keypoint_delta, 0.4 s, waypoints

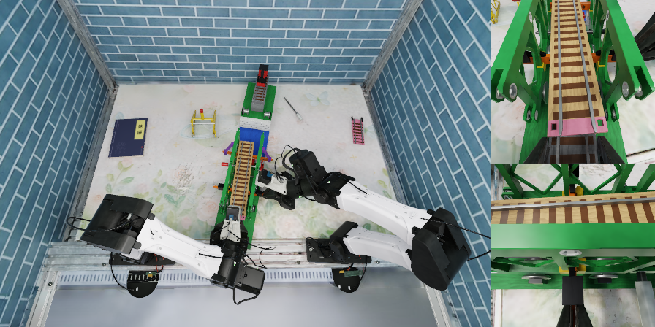R 85 782 330, -71 70 12, 17 1 98, 5. L -16 777 234, 15 53 84, 98 1 -18, 42. Camera 890, 2 87 49, 100 -2 0

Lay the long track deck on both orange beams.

R500500500501500505499500495 L500499500524503494474502504
